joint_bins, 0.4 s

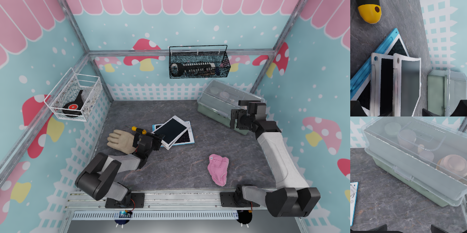R joints 0 71 71 -42 1 0, 332 -310 230, 74 -3 -67, -3 -100 1, 74. L joints -27 85 23 36 -9 -85, 335 115 74, 86 -26 -44, 36 -28 89, 46. Camera -121 38 886, 62 0 -79, -1 -100 0

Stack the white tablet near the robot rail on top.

128 128 128 128 128 128 253 126 132 145 87 124 134 157
